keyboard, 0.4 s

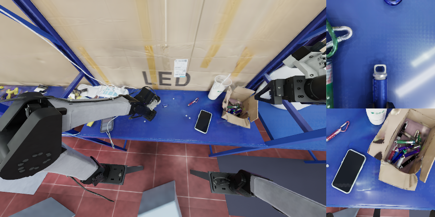R 361 252 195, 0 89 47, 100 2 -3, 91. L -89 532 278, 23 93 27, 79 -2 -61, 12. Camera 550, -3 85 52, 100 3 0

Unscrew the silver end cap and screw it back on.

R> f1 s1 L> s1 x12
